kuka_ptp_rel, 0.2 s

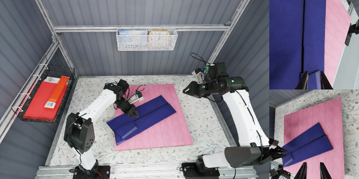R joints 3 83 99 -74 -23 15, 325 -221 314, 46 43 -78, 3 -88 -47, 23. L joints -26 102 88 -69 40 23, 267 52 177, -20 -62 -76, -73 -43 54, 22. Camera -111 73 882, 63 -2 -78, -3 -100 0

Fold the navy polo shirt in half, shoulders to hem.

R: PTP_REL {A1 8.93, A2 5.78, A3 4.26, A4 0.53, A5 4.43, A6 1.31}
R: GRIP(23.1)
L: PTP_REL {A1 0.54, A2 -1.03, A3 1.85, A4 0.48, A5 -5.58, A6 1.36}
L: GRIP(22.7)
